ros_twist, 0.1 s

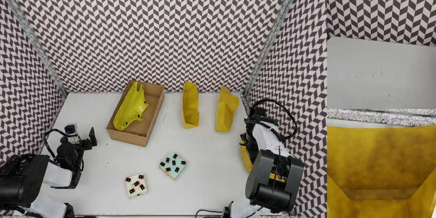R 268 -450 109, 2 -32 -95, -100 -9 1, 95. L 367 324 130, 98 13 -13, 13 -99 4, 95. Camera -117 -60 870, 64 1 -77, 0 -100 0

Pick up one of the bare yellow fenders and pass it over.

right_twist: {linear: {x: 0.000, y: -0.009, z: -0.025}, angular: {x: 0.00, y: 0.00, z: 0.00}}
right_gripper: {position: 0.095}
left_twist: {linear: {x: 0.000, y: 0.000, z: 0.000}, angular: {x: 0.00, y: 0.00, z: 0.00}}
left_gripper: {position: 0.095}
